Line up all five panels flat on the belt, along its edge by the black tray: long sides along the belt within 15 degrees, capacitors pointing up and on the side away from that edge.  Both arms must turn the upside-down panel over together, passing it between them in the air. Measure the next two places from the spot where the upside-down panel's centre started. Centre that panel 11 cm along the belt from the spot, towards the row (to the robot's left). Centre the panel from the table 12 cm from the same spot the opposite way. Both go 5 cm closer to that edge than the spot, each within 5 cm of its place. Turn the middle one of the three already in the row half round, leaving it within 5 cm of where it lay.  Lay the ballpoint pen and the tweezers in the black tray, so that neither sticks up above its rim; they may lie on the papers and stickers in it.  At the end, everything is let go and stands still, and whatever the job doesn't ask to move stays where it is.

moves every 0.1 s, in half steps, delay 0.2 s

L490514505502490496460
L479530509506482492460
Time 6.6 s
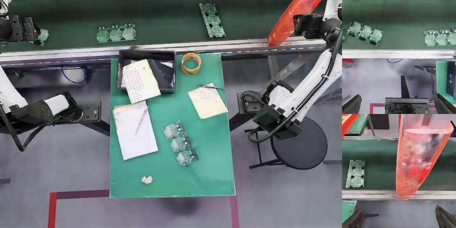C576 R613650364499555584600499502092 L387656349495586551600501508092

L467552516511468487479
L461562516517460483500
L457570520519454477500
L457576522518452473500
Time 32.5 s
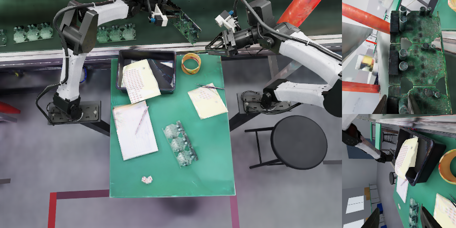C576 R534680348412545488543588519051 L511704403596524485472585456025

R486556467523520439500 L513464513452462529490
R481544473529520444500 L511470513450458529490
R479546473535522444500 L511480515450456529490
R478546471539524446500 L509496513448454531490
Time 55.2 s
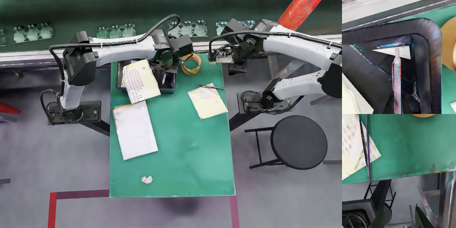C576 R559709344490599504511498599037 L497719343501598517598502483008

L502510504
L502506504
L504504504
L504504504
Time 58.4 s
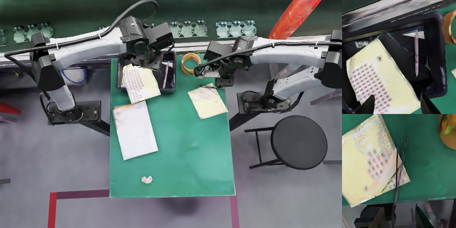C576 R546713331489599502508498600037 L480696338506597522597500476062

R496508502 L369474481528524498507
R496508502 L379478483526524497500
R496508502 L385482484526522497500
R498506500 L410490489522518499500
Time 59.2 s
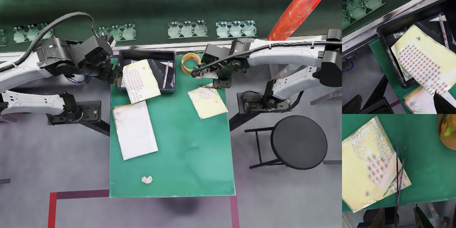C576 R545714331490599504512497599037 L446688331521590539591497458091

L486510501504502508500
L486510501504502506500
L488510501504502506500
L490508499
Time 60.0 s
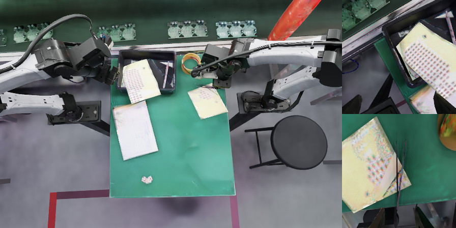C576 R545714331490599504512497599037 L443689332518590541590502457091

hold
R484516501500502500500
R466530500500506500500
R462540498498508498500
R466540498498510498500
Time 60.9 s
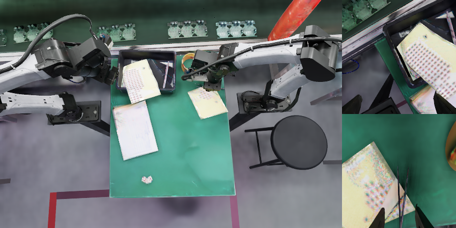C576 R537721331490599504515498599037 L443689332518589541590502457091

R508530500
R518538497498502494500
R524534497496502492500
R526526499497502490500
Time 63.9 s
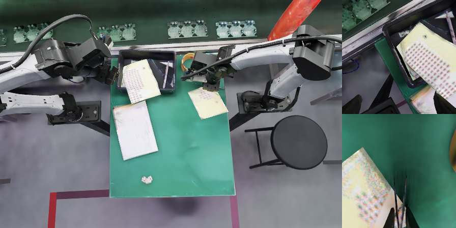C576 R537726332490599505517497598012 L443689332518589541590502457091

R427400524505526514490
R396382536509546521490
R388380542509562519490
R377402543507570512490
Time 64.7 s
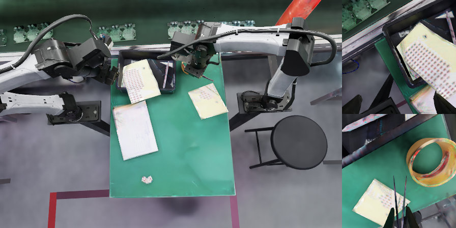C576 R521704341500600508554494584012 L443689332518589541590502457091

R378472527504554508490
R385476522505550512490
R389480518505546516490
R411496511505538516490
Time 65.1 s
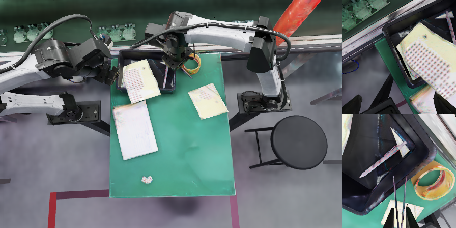C576 R504701348506600507575491565012 L443689332518589541590502457091

R432512506505530516490
R458542502503518512490
R468566498503510512490
R490582499
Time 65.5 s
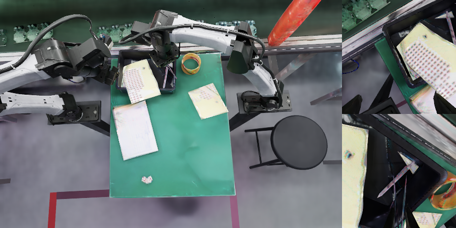C576 R494704351503600508587493550012 L443689332518589541590502457091

R498572504
R494546508
R492534508
R490514507
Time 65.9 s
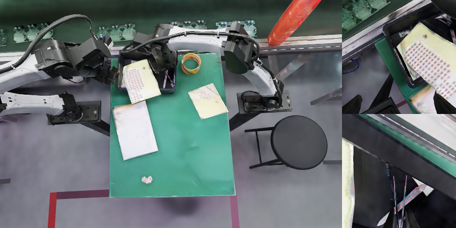C576 R493720351502600509588494547012 L443689332518589541590502457091

R488504507
R488504507
R488504507
R488504507
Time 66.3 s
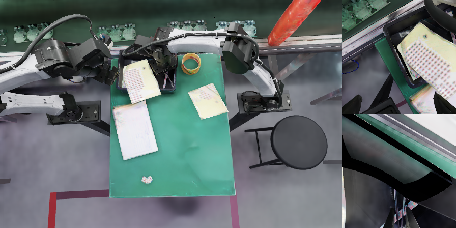C576 R493723352501600509588495547012 L443689332518589541590502457091

R488504507
R488504507
R490504507
R494504506
R494504504
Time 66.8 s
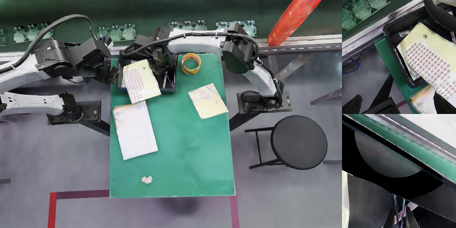C576 R492723352500600509588496547012 L443689332518589541590502457091

R494502502
R494502502
R496502502
hold
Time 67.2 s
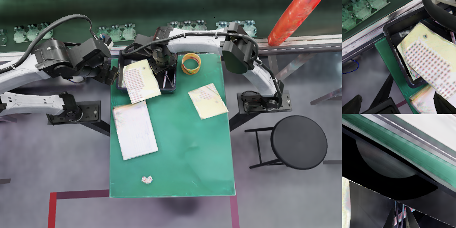C576 R491723352500600509588496547012 L443689332518589541590502457091

hold
hold
hold
hold
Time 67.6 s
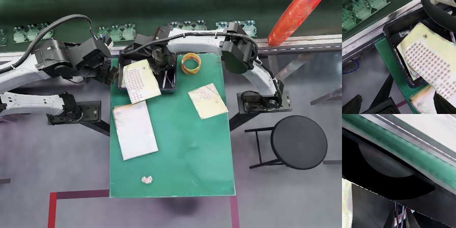C576 R491723352499600509588496547012 L443689332518589541590502457091

hold
hold
hold
hold
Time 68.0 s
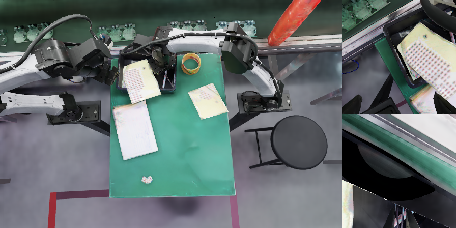C576 R491723353499600509588496547012 L443689332518589541590502457091

R502502500500500498514
R502502500500500498509
R502500500500500500506
R496490496
R497488490
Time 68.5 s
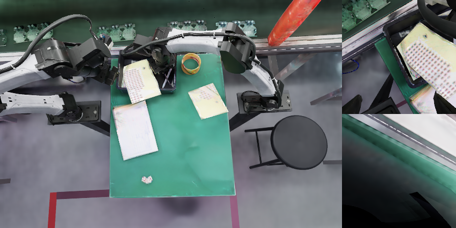C576 R491724354501599510588495547022 L443689332518589541590502457091

R499490490
R496490492
R496466494
R498442496
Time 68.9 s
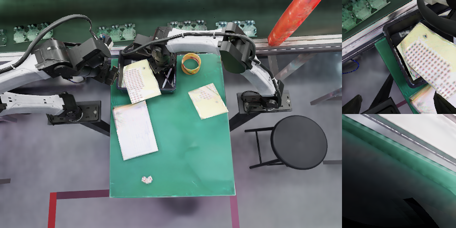C576 R491724354501599510588494547021 L443689332518589541590502457091

R490398499502500506500
R476362505505500514500
R476356507509500519500
R484370503511500521500
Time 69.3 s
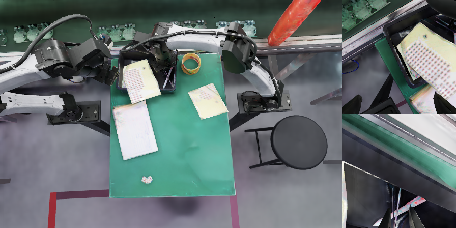C576 R493717353505600508588492547021 L443689332518589541590502457091

R506408496517502519500
R523424491523504521500
R545438482529506520540
R557452483533508516540
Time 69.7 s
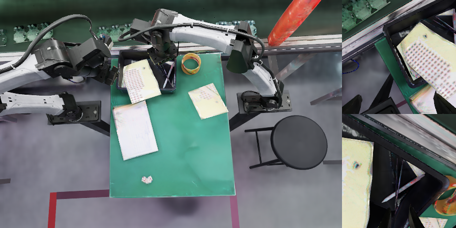C576 R493702353499599511588496547021 L443689332518589541590502457091

R571464482537512516540
R577470484541514516532
R585466483543516518520
R587462485547518521506
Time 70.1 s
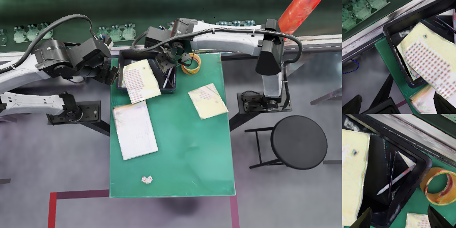C576 R502698347490596524589497546079 L443689332518589541590502457091

R572466494541516518500
R554468501535516516500
R527476512525514511500
R513480513518510509500
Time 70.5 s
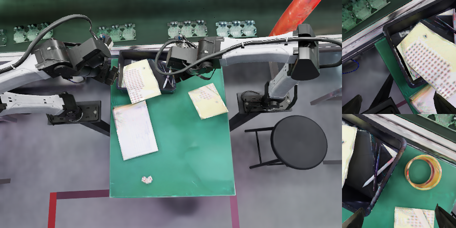C576 R516695342484590542590496542091 L443689332518589541590502457091

R503480512512508509500
R503480510510506509500
R502480508508506508500
R502480506508504508500
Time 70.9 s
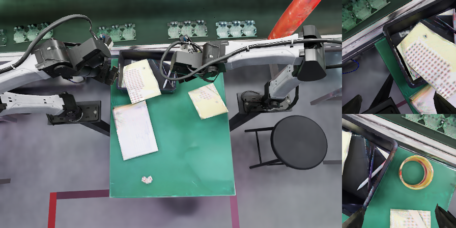C576 R518694342485587547592495539091 L443689332518589541590502457091

R500482504506504506500
R500490502
hold
hold
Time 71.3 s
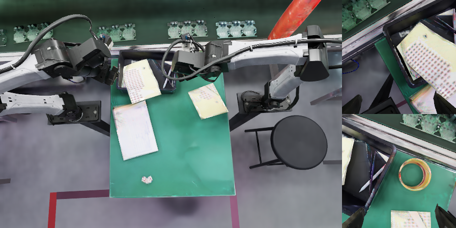C576 R518692343483585550593496538091 L443689332518589541590502457091

hold
hold
hold
hold
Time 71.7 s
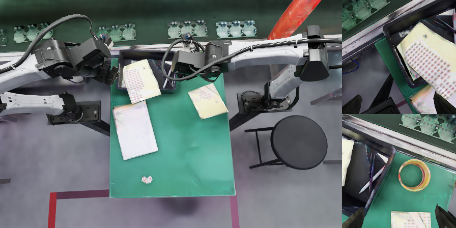C576 R519691343483585551593496537091 L443689332518589541590502457091

hold
hold
hold
hold
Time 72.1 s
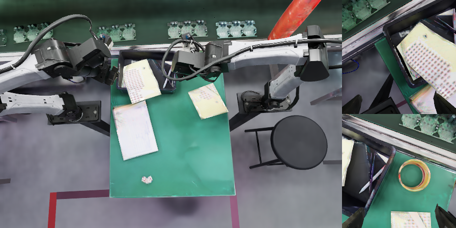C576 R519691343483585551593496537091 L443689332518589541590502457091

hold
hold
hold
hold
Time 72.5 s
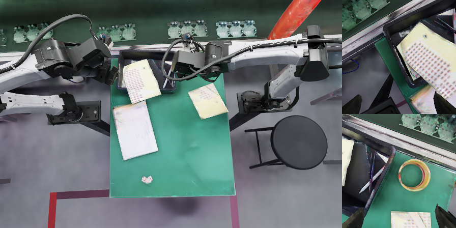C576 R519691343483585551593496537091 L443689332518589541590502457091

done
